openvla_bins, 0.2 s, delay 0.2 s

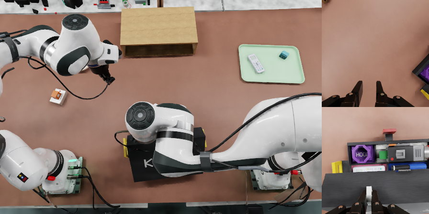R -48 130 783, 1 31 95, 100 -10 2, 11. L -242 -121 865, 0 33 94, 73 65 -23, 26. Camera 1048, 0 -33 -94

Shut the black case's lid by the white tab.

126 119 147 128 129 128 0 128 128 128 128 128 128 72
